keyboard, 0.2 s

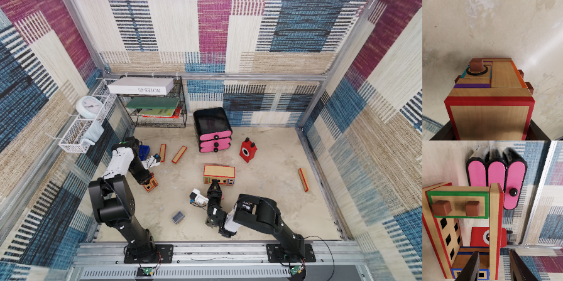R 27 825 389, 8 1 100, -2 -100 1, 35. L -332 819 413, 1 100 -1, 69 -1 -72, 63. Camera 911, 1 78 63, 100 -1 0

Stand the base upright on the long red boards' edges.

R> d1 r1 w1 L> x40
